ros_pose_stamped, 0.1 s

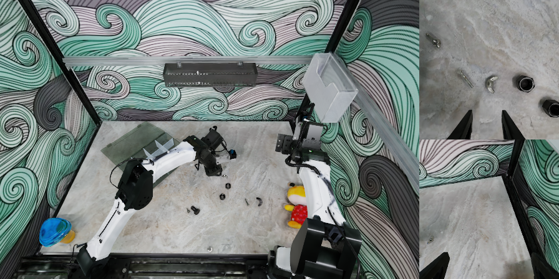R 400 -400 245, 76 -15 -64, -20 -98 0, 92. L 387 -112 58, 10 -39 -92, -97 -25 0, 33. Camera -109 -85 866, 64 1 -76, 1 -100 -1
right_pose: {position: {x: 0.4000, y: -0.3996, z: 0.2447}, orientation: {x: 0.900, y: -0.090, z: 0.425, w: 0.041}}
right_gripper: {position: 0.0916}
left_pose: {position: {x: 0.3872, y: -0.1119, z: 0.0578}, orientation: {x: 0.772, y: -0.601, z: 0.162, w: 0.125}}
left_gripper: {position: 0.0331}

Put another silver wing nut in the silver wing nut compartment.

right_pose: {position: {x: 0.3999, y: -0.3995, z: 0.2447}, orientation: {x: 0.900, y: -0.090, z: 0.425, w: 0.041}}
left_pose: {position: {x: 0.3852, y: -0.1216, z: 0.0496}, orientation: {x: 0.769, y: -0.603, z: 0.163, w: 0.132}}
